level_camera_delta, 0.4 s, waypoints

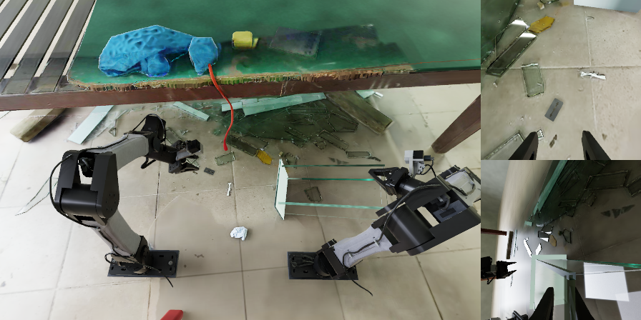R 413 690 335, -53 51 68, 59 79 -13, 17. L -166 778 424, 69 71 11, 10 6 -99, 45. Camera 898, 0 87 49, 100 0 0

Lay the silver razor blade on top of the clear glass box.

R538553498506497509497 L529539515498532502499
